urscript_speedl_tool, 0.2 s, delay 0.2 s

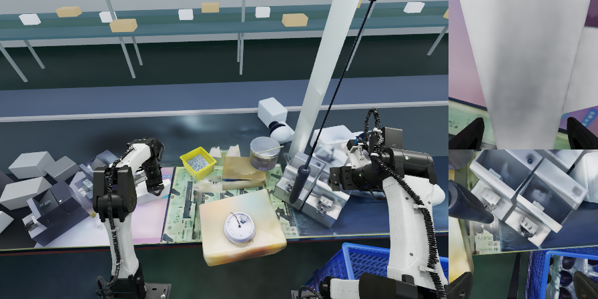R 369 544 385, 3 89 46, 100 -1 -4, 94. L -320 784 543, -7 100 -4, -35 1 94, 78. Camera 849, -1 71 70, 100 2 0

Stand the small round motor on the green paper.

speedl(in_tool([0.000, 0.000, 0.000, 0.00, 0.00, 0.00]), a=5) # right
rq_move(0) # right
speedl(in_tool([-0.163, -0.129, -0.130, -0.34, 0.18, 1.47]), a=5) # left
rq_move(39) # left
